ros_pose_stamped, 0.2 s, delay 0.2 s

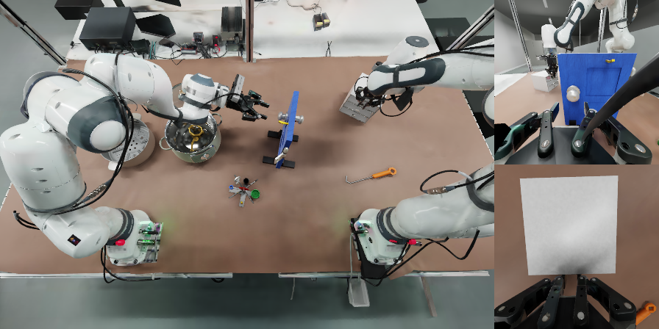R 557 -540 117, 4 -3 -100, -53 -85 0, 21. L 463 -56 205, -20 -94 -28, -98 21 0, 56. Camera -51 22 935, 35 1 -94, 0 -100 -1
right_pose: {position: {x: 0.5571, y: -0.5405, z: 0.1174}, orientation: {x: 0.961, y: -0.275, z: 0.024, w: 0.007}}
right_gripper: {position: 0.0208}
left_pose: {position: {x: 0.4625, y: -0.0564, z: 0.2050}, orientation: {x: 0.503, y: -0.621, z: 0.378, w: 0.467}}
left_gripper: {position: 0.0558}

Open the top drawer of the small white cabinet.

right_pose: {position: {x: 0.5157, y: -0.5157, z: 0.1181}, orientation: {x: 0.961, y: -0.275, z: 0.024, w: 0.006}}
right_gripper: {position: 0.0000}
left_gripper: {position: 0.0562}
